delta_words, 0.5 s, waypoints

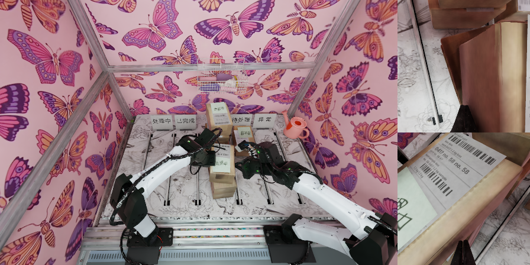R 164 688 353, -60 68 43, 73 23 65, 0. L 39 705 378, 31 91 27, 95 -28 -15, 0. Camera 887, -1 78 62, 100 1 0

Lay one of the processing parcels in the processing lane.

R left 24 up 20 near 2 tipaway 2 ccw 3 tipleft 4 L right 28 up 11 near 4 tipaway 1 cw 3 tipright 5
